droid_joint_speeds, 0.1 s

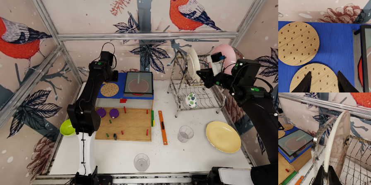R joints -4 80 83 -23 -33 -17, 425 -242 383, 82 49 -30, 53 -84 8, 7. L joints -9 130 138 -64 -4 -6, 553 237 224, 55 0 -83, -2 -100 -1, 44. Camera -48 61 797, 64 0 -77, -1 -100 -1

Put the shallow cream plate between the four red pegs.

[0.08, 0.09, 0.38, -0.26, 0.06, 0.03, 1.00, 0.00, 0.00, 0.00, 0.00, 0.00, 0.00, 0.51]
